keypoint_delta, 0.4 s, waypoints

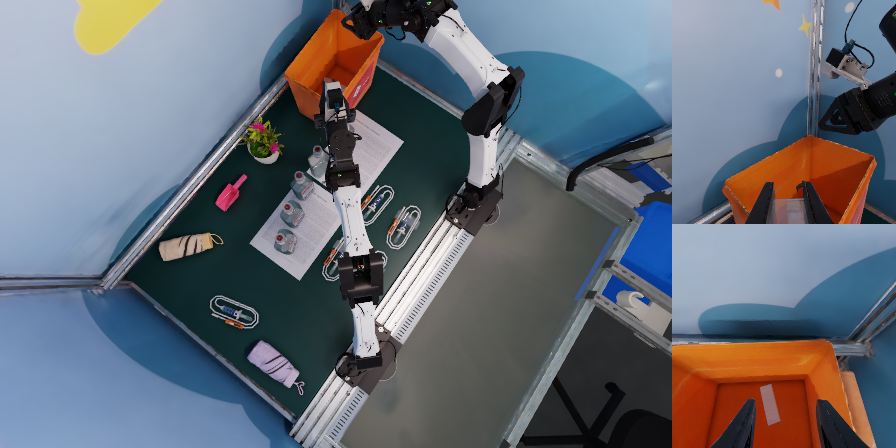R 39 643 679, -67 56 50, 60 0 80, 40. L -16 628 463, -17 -20 97, 99 -2 16, 21. Camera 941, 0 98 18, 100 0 0

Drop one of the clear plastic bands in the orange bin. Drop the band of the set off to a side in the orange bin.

R500500500497501496503501504 L496514542501502499509501502
